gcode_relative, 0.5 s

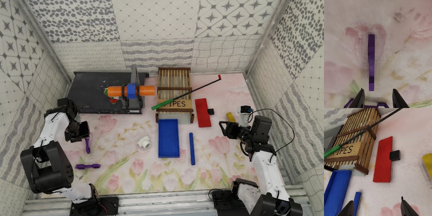R 292 -296 145, 78 35 -52, 11 -89 -44, 61. L 287 370 92, 10 -2 -99, 29 -96 5, 36. Camera -138 5 928, 57 -1 -82, -5 -100 -2

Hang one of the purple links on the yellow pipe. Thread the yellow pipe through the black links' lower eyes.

T1 G91 G1 X-30.1 Y-97.4 Z-61.2 A-16.6 B-1.5 C-1.2 S59.9
T2 G91 G1 X1.2 Y-1.1 Z2.0 A-0.6 B-0.2 C0.2 S35.6
